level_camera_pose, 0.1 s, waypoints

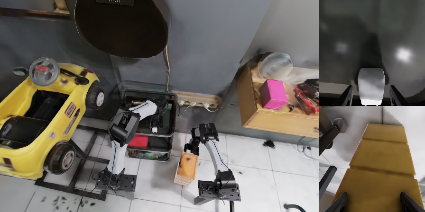R 246 1367 453, -28 88 -38, 95 18 -27, 74. L -22 971 500, 0 100 -1, 100 0 3, 54. Camera 992, 1 83 56, 100 -1 0
R562842363472588462595518473074 L494743375500600499600500503054

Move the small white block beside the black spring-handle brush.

R562842363474588461595517474074
